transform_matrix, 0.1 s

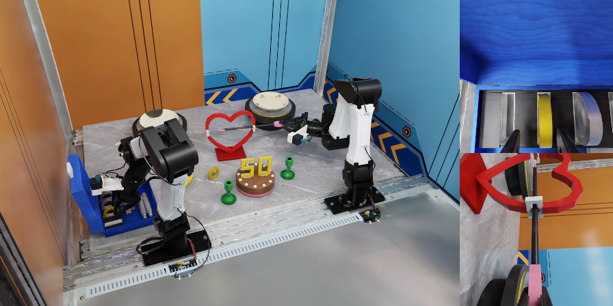R 349 -192 118, 61 79 -3, 7 -2 100, 10. L 176 454 47, -3 57 -82, 100 4 -1, 34. Camera -760 404 920, 75 -26 -60, -33 -94 0
right matrix: -0.790 0.074 0.609 0.349 0.609 -0.021 0.793 -0.192 0.072 0.997 -0.028 0.118; gripper: 0.010
left matrix: -0.027 0.999 -0.031 0.176 0.821 0.040 0.569 0.454 0.570 -0.010 -0.822 0.047; gripper: 0.034

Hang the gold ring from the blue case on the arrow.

right matrix: -0.788 0.074 0.611 0.349 0.611 -0.021 0.791 -0.192 0.071 0.997 -0.029 0.118; gripper: 0.000
left matrix: -0.035 0.999 -0.022 0.183 0.819 0.041 0.572 0.456 0.572 0.002 -0.820 0.050
